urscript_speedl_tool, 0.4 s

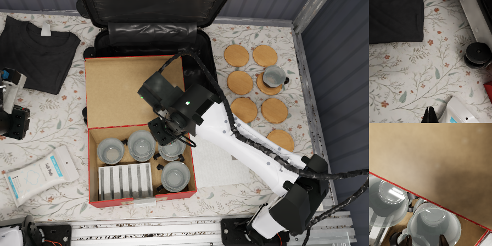R 40 724 254, -13 98 15, 83 2 56, 27. L -311 704 278, 13 83 55, 98 -1 -22, 0. Camera 886, 11 93 36, 99 -12 0

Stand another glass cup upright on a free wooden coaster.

speedl(in_tool([-0.007, -0.124, 0.010, 0.00, -0.02, 0.00]), a=5) # right
rq_move(181) # right
speedl(in_tool([0.000, 0.000, 0.000, 0.00, 0.00, 0.00]), a=5) # left
rq_move(255) # left
